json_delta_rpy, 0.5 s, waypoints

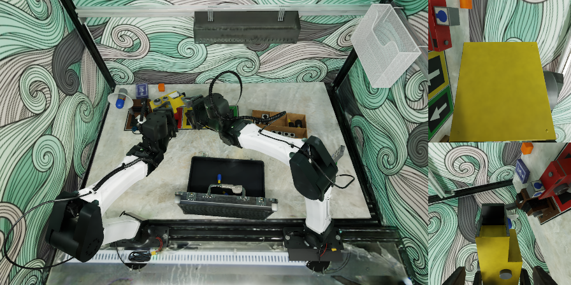R 409 145 239, 64 72 -27, -29 -10 -95, 58. L 395 207 236, 96 -3 -27, 27 7 96, 53. Camera -136 26 888, 52 2 -85, 1 -100 -2

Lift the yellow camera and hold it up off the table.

{"right": {"position": {"x": 15.9, "y": 10.2, "z": 0.0}, "rotation": {"roll": 3.1, "pitch": 0.1, "yaw": 6.9}}, "left": {"position": {"x": -0.2, "y": 0.1, "z": 0.8}, "rotation": {"roll": -0.2, "pitch": 0.0, "yaw": -0.1}, "grip": 0.40}}
